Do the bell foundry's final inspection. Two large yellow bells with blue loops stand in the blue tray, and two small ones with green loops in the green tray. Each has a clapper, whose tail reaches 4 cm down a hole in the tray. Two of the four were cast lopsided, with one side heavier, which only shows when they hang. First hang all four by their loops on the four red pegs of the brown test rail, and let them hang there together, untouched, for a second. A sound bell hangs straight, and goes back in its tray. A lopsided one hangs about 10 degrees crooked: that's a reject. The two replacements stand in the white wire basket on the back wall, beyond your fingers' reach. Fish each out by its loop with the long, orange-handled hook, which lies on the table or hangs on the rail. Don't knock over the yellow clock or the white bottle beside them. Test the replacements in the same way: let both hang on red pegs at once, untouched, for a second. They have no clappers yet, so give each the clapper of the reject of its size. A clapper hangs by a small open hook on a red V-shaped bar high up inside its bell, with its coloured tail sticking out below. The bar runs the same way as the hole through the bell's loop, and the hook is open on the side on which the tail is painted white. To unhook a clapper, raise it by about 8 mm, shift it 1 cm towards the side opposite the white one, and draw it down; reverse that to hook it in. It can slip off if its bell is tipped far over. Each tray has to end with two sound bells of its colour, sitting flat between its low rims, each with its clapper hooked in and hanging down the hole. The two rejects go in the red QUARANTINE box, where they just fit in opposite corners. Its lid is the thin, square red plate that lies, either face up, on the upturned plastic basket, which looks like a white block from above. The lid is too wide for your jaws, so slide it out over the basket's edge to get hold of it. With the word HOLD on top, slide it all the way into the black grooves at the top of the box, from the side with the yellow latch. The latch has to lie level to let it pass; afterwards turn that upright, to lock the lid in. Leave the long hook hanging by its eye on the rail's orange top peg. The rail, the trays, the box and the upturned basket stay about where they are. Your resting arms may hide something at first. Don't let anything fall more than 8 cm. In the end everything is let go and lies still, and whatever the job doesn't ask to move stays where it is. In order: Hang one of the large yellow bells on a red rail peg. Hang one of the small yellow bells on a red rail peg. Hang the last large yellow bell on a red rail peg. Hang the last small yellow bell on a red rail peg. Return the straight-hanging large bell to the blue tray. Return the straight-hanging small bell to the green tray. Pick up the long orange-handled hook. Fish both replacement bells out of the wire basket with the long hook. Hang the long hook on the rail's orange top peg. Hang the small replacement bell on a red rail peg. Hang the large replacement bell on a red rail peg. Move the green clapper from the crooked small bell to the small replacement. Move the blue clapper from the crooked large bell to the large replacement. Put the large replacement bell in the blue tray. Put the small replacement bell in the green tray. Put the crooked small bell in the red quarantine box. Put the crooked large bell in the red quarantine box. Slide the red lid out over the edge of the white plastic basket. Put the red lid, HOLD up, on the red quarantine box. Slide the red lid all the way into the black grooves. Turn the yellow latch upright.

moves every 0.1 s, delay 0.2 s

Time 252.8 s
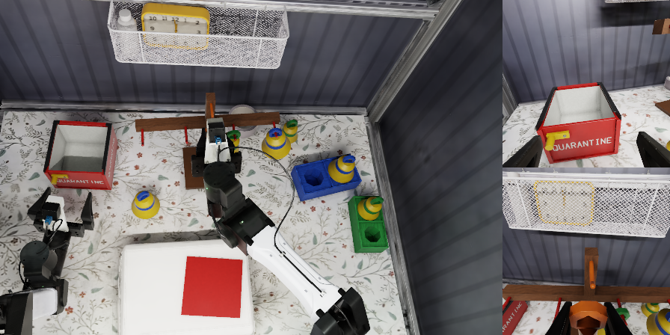C565 R505715372485515598599500515032 L422764350508499600600506492092

R502500499
R502501499
R502501499
R502501499
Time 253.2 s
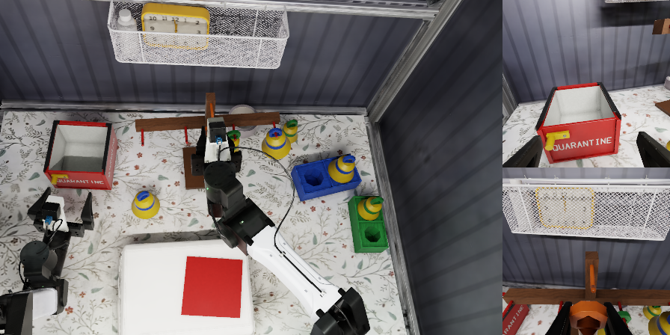C565 R504714372485514598599501515032 L422764350508499600600506492092

R502501499
R502501499
R502502499
R502503499
R501505500
R501505500
R500505500
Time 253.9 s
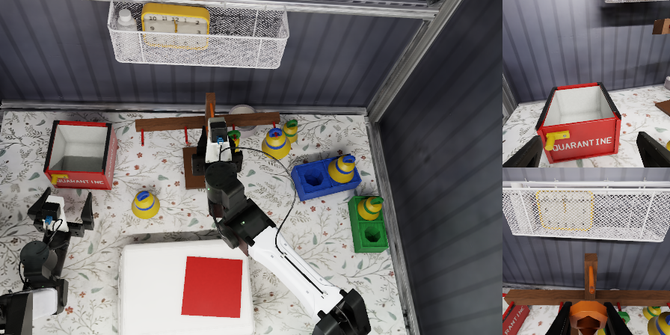C565 R505714371485513598599501515032 L422764350508499600600506492092

R500504500
R500503500
R500502501
hold
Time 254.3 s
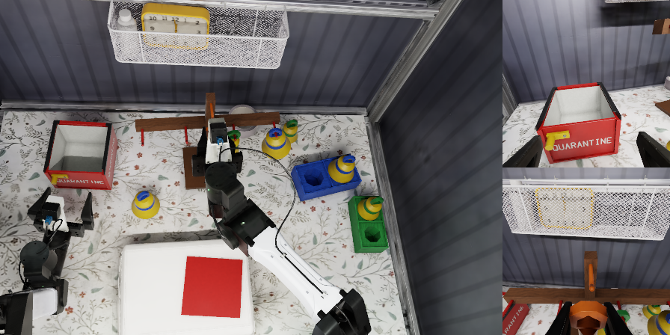C565 R505715371485514598599501515032 L422764350508499600600506492092

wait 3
R501500503
R503500506499501500490
R503500506
R502499508
R500497510
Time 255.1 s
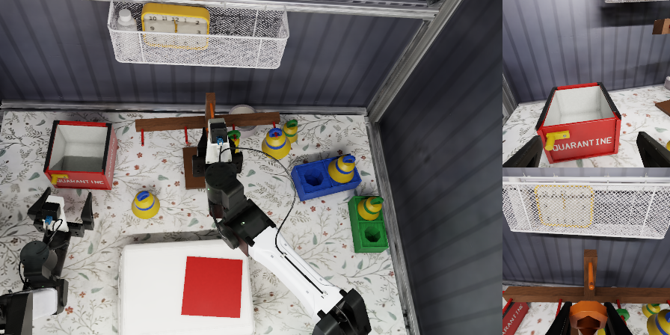C565 R506715371485515598599501515032 L422764350508499600600506492092

R498496509
R497499508
R496503506
R495504506
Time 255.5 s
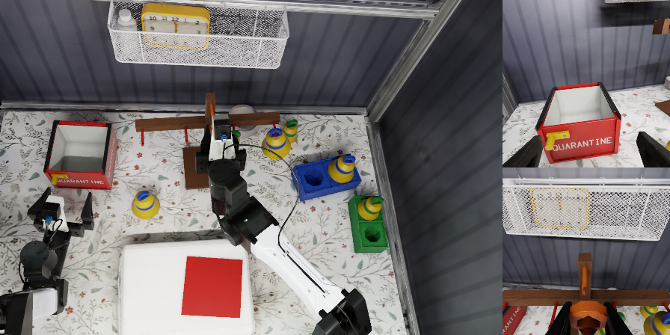C565 R507714372486514598599501514032 L422764350508499600600506492092

R495504506
R496504506
R497504504
R499501502
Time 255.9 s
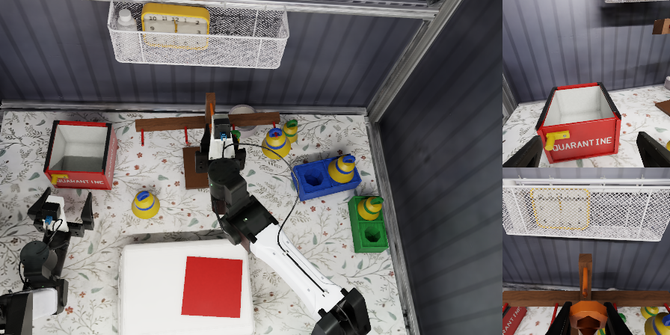C565 R506714373485515598599501515032 L422764350508499600600506492092

R500498501
R500497501
hold
hold
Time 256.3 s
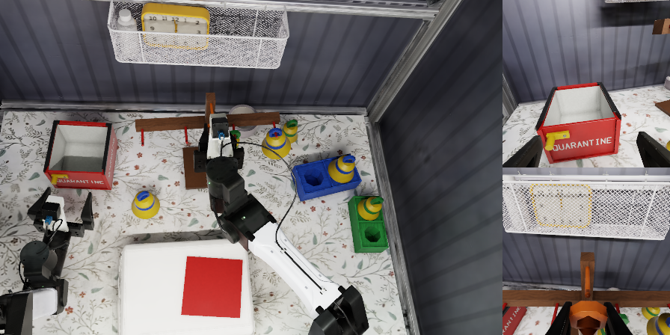C565 R506715374485515598599501515032 L422764350508499600600506492092

hold
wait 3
R499501503499500499490
R498502505
R498501508
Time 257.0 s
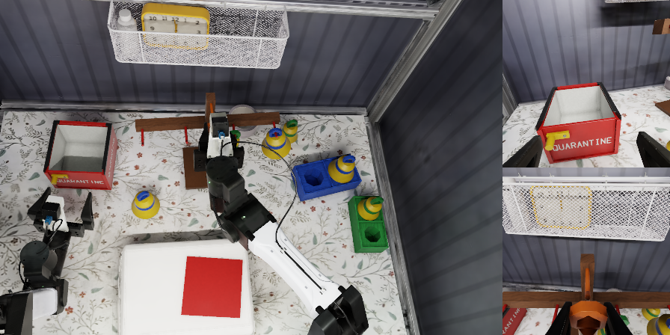C565 R506715374485515598599501515032 L422764350508499600600506492092

R499502509
R500501509
R499500508
R499501508
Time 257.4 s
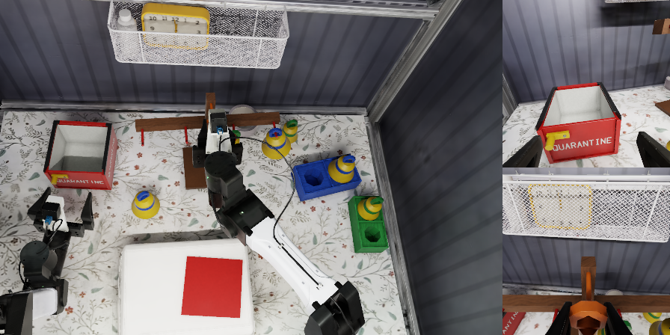C565 R505715377486516598599501514032 L422764350508499600600506492092

R498503509
R499505509
R499505509
R499503506
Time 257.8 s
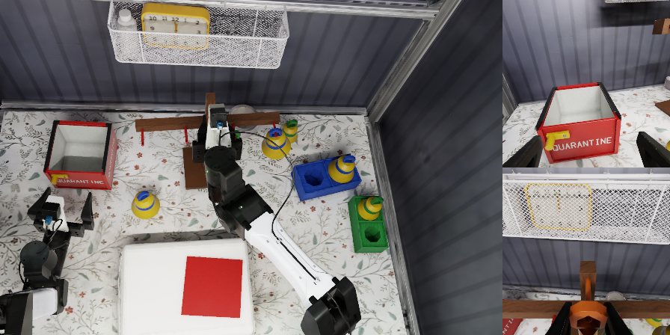C565 R505716380486516598599501514032 L422764350508499600600506492092

R499501505
R498502504
R499500503
R499501504
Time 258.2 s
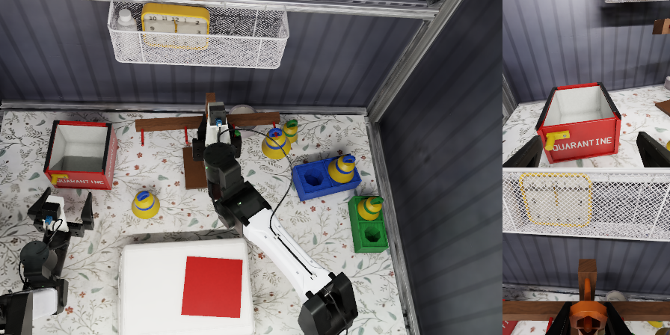C565 R505718382486517597599500514032 L422764350508499600600506492092

R499502505
R499502505
R500502504
R500502502
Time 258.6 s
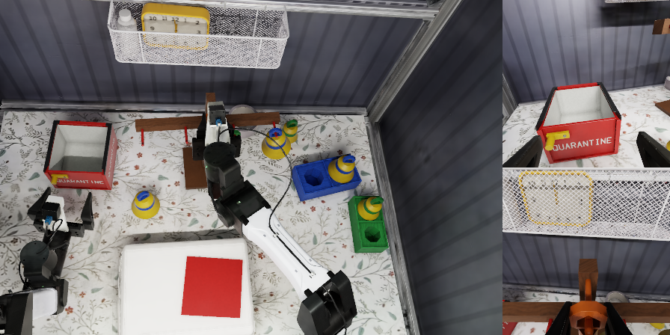C565 R504719383485517598599501515032 L422764350508499600600506492092

R500502502
R500502501
R500502501
R500502501
R500502501
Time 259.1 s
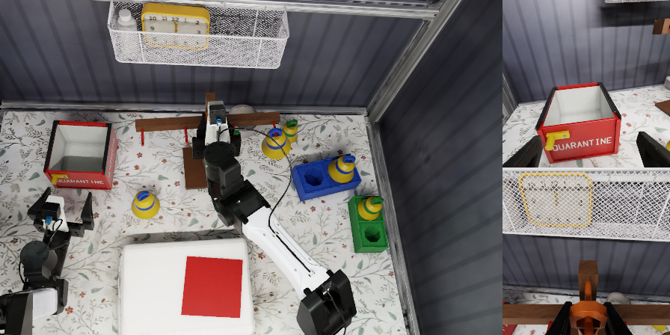C565 R504719383485516598599501515032 L422764350508499600600506492092

hold
hold
hold
hold
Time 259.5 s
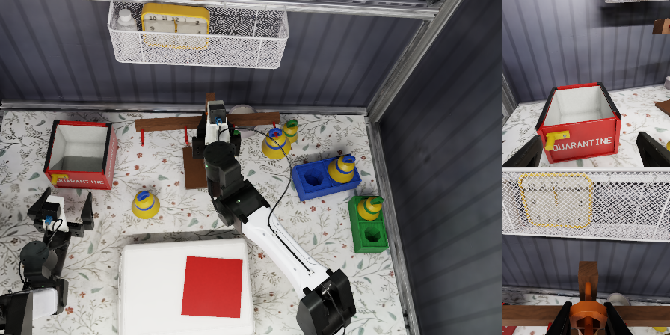C565 R504719383485516598599501515032 L422764350508499600600506492092

hold
R500502500
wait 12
R500502500499500500523
R500502500499500500523
R500501500499500500521
hold
hold
hold
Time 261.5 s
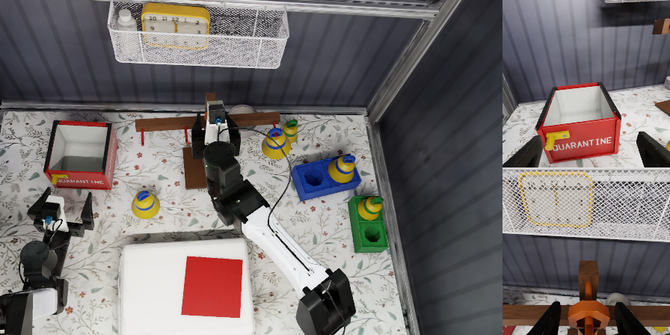C565 R504719383485516598599501515053 L422764350508499600600506492092

hold
R500498486
R500495474
R503493460
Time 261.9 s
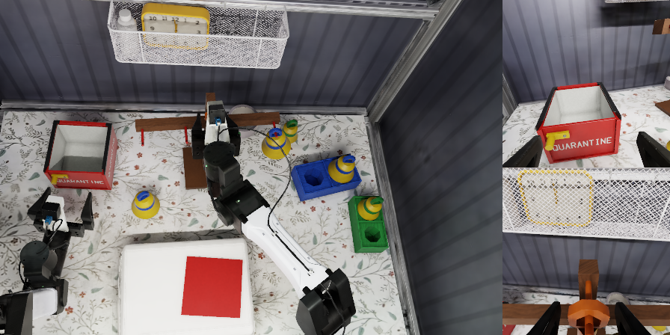C565 R504720383486517598599500515053 L422764350508499600600506492092

R504481450503500502500
R506472455505500504500
R512480460505501505500
R515494463503501504500
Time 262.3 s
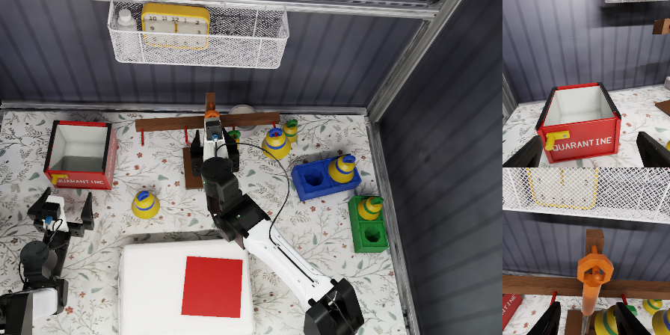C565 R504723371484520597599498517053 L422764350508499600600506492092

R515508461501500503500
R513511461502499503500
R513509463503499504500
R514508464504499505500
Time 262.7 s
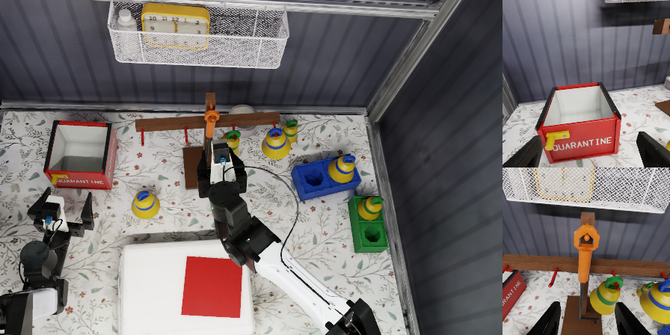C565 R509728360483523596598496518053 L422764350508499600600506492092

R510499475504499506500
R511500475504499506500
R511502473504499506500
R513511467503498504500
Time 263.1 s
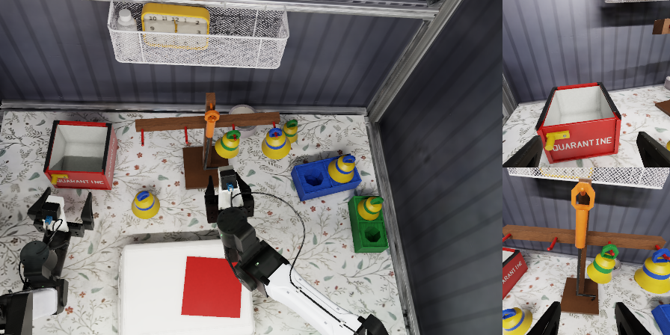C565 R513735352482524595598497520053 L422764350508499600600506492092

R509505474503499504500
R516504487503499505500
R525505496503499505500
R532512498502498504500
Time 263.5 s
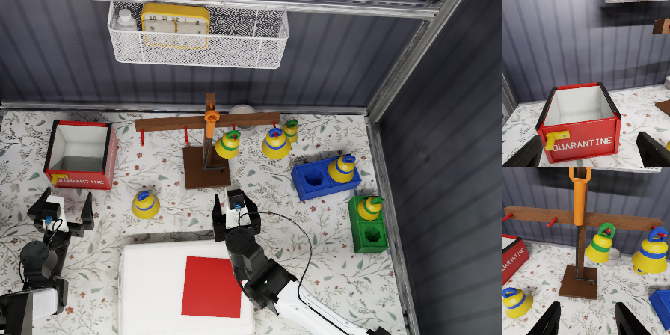C565 R517742344480526594597496522053 L422764350508499600600506492092

R523506499503498504500
R521495496504494501500
R525488495505491498500
R536486493505491496500
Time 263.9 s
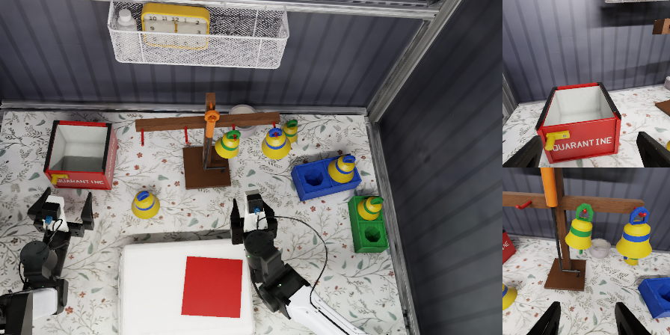C565 R527749344481528594598497521053 L422764350508499600600506492092

R524488494504492496500
R519493490502490494500
R520497488501488491500
R528498487500490491500
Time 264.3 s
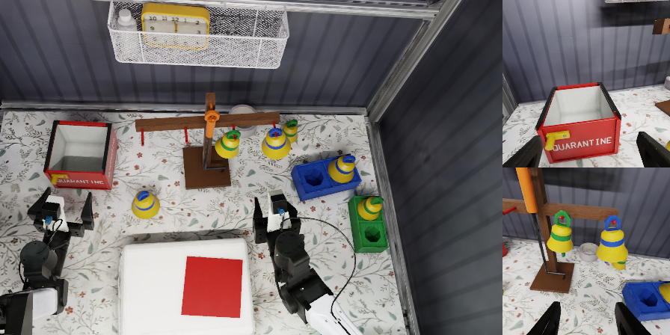C565 R539745345478524595597494524053 L422764350508499600600506492092

R531495487501489490500
R528496486500487489500
R519501487499487490500
R520504490499487491500
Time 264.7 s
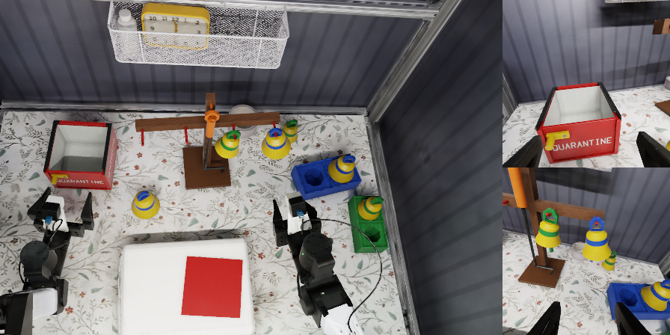C565 R554742344478525594595485526053 L422764350508499600600506492092

R520506493499486491500
R515504495499488493500
R511507505500489495500
R505509515500488496500
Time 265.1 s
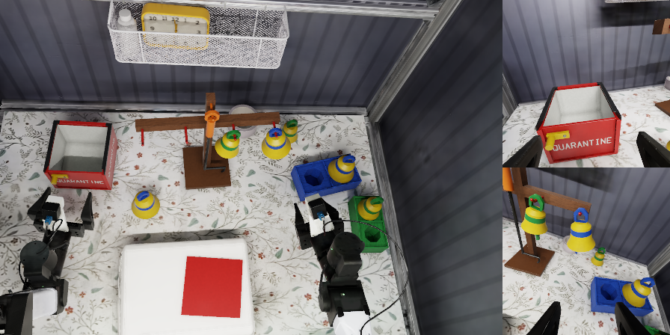C565 R567744343477529593593478530053 L422764350508499600600506492092

R511508523501490497500
R508502531504492499500
R498495535507493501500
R493495540508494502500
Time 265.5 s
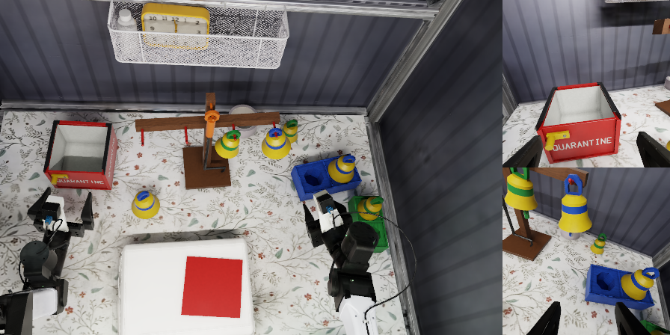C565 R572755349472538588591480537053 L422764350508499600600506492092

R493490530509495502500
R493490531508497503500
R494491534508498504500
R494496541507498505500
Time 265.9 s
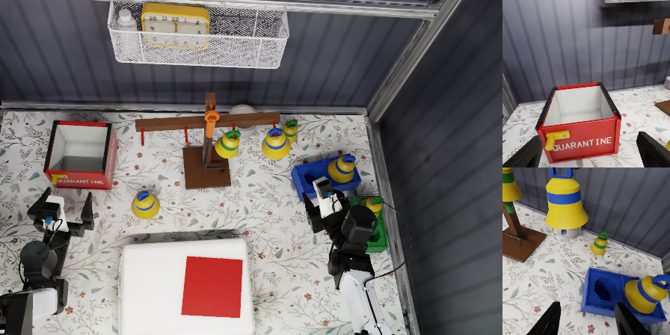C565 R571760359469538587590482540053 L422764350508499600600506492092

R495495531506499504500
R495496531505499504500
R495495535506499504500
R496500543505500505500
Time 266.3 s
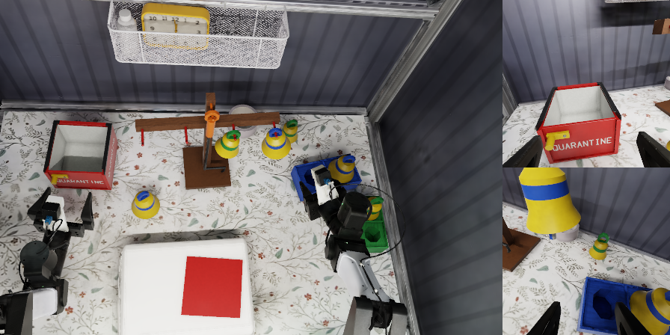C565 R571766368468538587591486540053 L422764350508499600600506492092

R496500531504500504500
R495500530504500505500
R496499534504501505500
R497503542504501505500
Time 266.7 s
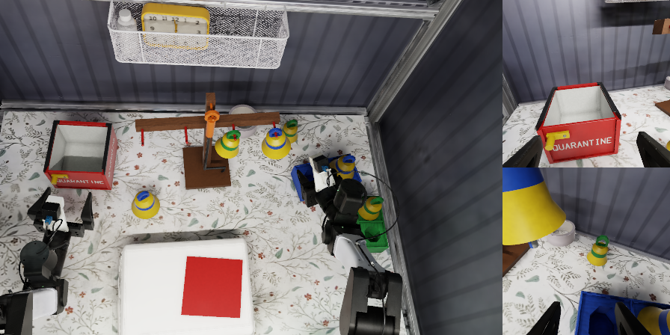C565 R571771378467537587591490539053 L422764350508499600600506492092

R496502532503501504500
R496503530502501504500
R497502531503501504500
R497503534503500504500
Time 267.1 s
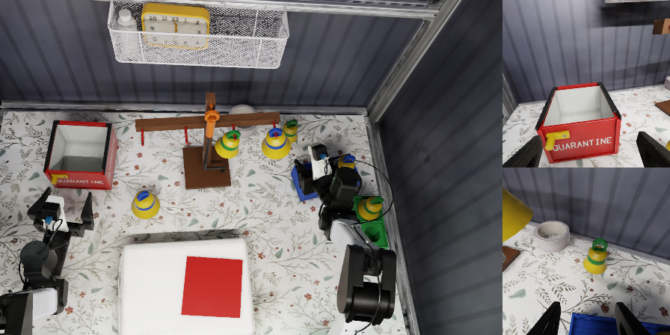C565 R570776389467537587592494538053 L422764350508499600600506492092

R497505529502500504500
R495502520502500503500
R495498517502500503500
R494497515502500503500
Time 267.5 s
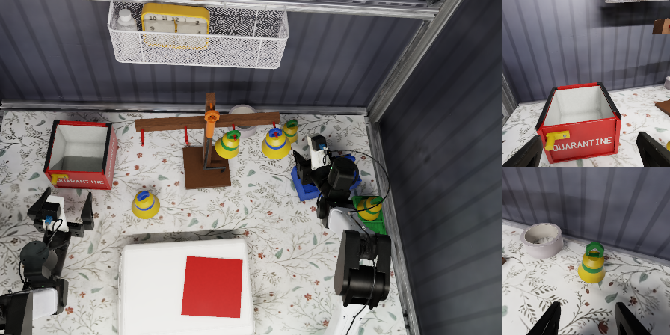C565 R571780398467537587593497537053 L422764350508499600600506492092

R495497516502500502500
R495499513
R495499512
R495500511501500502500
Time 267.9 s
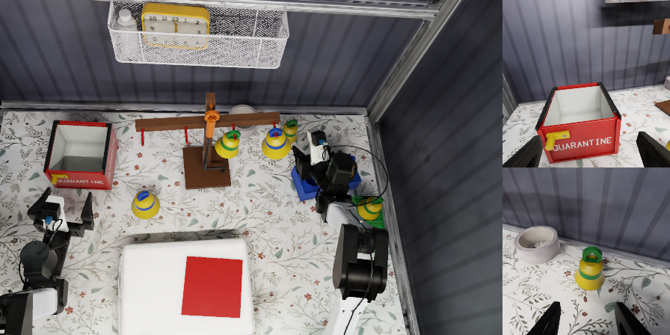C565 R571781402466536587593499536053 L422764350508499600600506492092

R495500511
R494500509
R494499507
R494497505
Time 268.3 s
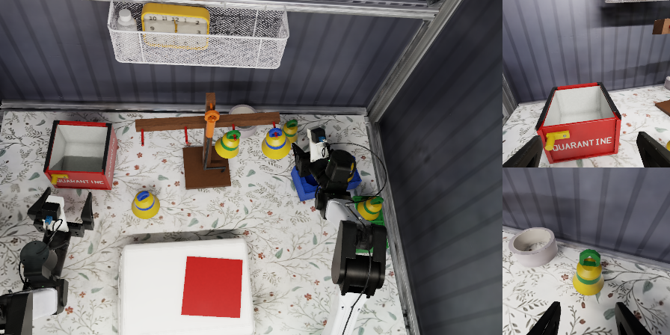C565 R571782404466535587593500536053 L422764350508499600600506492092

R494496504
R495496504
R495496503
R496497503
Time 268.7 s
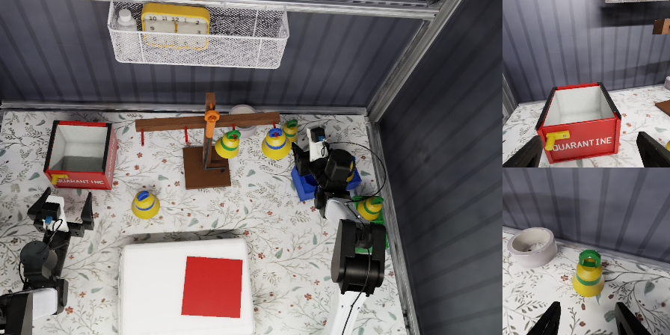C565 R570783405466535587593500536053 L422764350508499600600506492092

R497498501
hold
hold
hold
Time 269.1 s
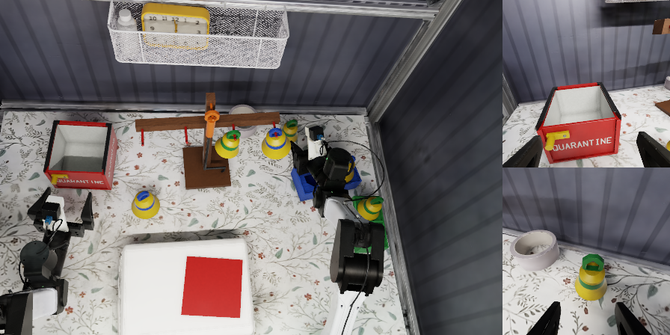C565 R569782405465534587593500537053 L422764350508499600600506492092

R498502513500504500500
R496504525500507501500
R496504523500506501500
R496508520498506501500
R499510517498506500500
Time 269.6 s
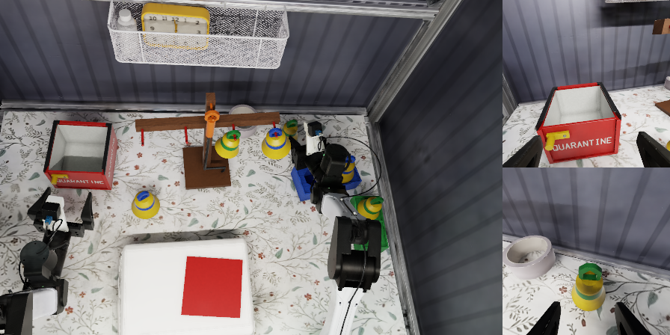C565 R567782411468532589594500533053 L422764350508499600600506492092

R501510520498506500500
R499510517498505500500
R500509510497504500500
R500508507498503500500
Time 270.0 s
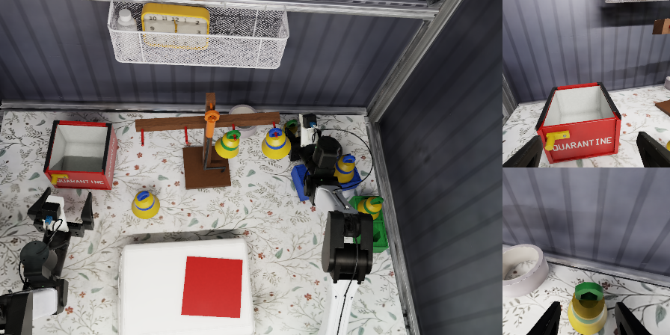C565 R566784418473532591596500529054 L422764350508499600600506492092

R501507507
R500507508
R499508508
R498508507
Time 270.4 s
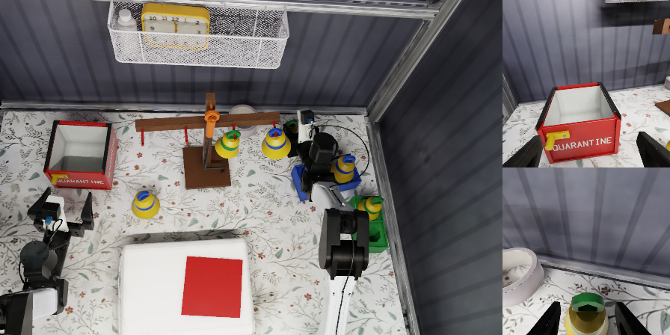C565 R566785420475533591596500527054 L422764350508499600600506492092

R498507507
R499507505
R500506502
R500505500
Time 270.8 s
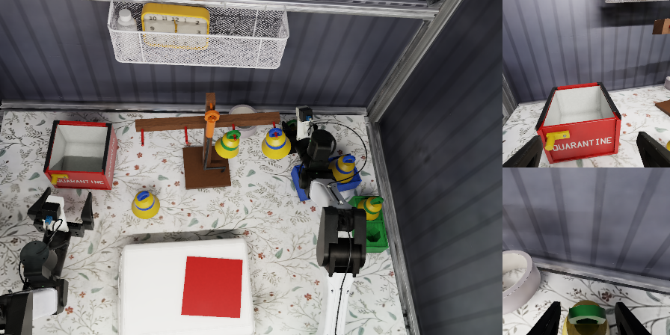C565 R565786423475533591596500527054 L422764350508499600600506492092

R500504499
R500503500
R500503500
R500503500
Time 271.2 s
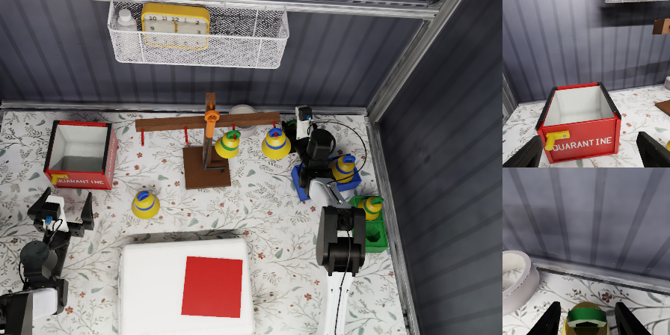C565 R565786423475533591596500527054 L422764350508499600600506492092

R500503499
R500502499
hold
hold
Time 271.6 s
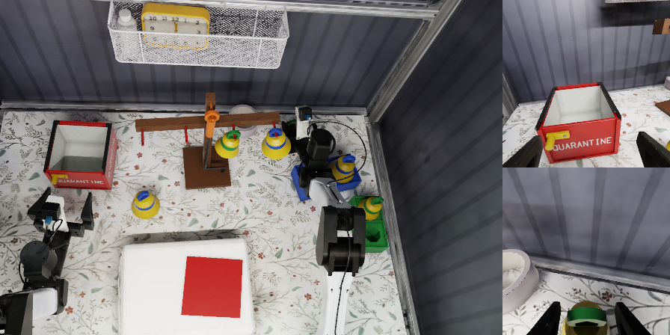C565 R565787423475534591596500526054 L422764350508499600600506492092

R500501500499499500460
R500501500499499500460
R499500500500499500465
R500500500500500500470
R500500500500500500470
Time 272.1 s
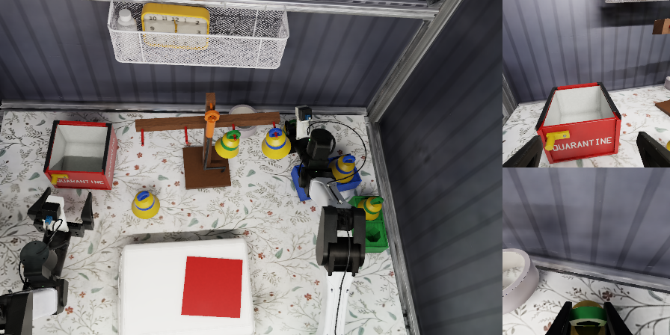C565 R565787423475534590596500527032 L422764350508499600600506492092

R500500500500500500470
R500493500
R500486500500501500490
R503472500
R505457499
R517439492498502500490
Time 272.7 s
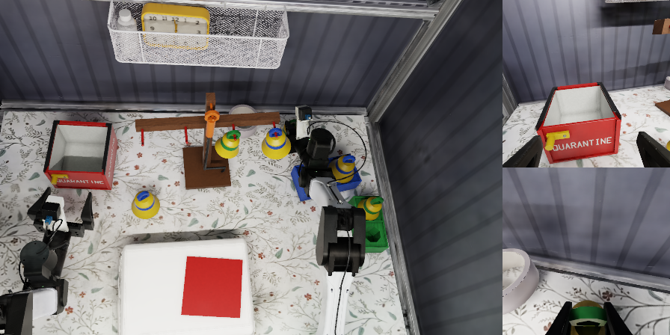C565 R565787423475535590596501527032 L422764350508499600600506492092

R529421486498503499490
R525424490502503499490
R533415489503503498490
R534419484501502497490
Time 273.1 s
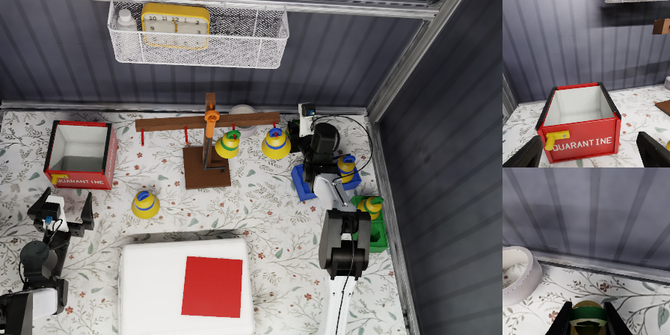C565 R570778420477543587597503524032 L422764350508499600600506492092

R536422478497501497490
R524435482
R526432480499499497490
R525435478498499497490
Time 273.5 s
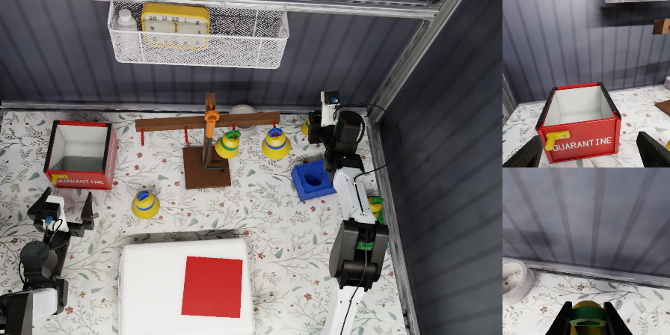C565 R581761418482546587598502519032 L422764350508499600600506492092

R527431475496499497490
R527426473497499497490
R529425472498500497490
R529431470499502497490
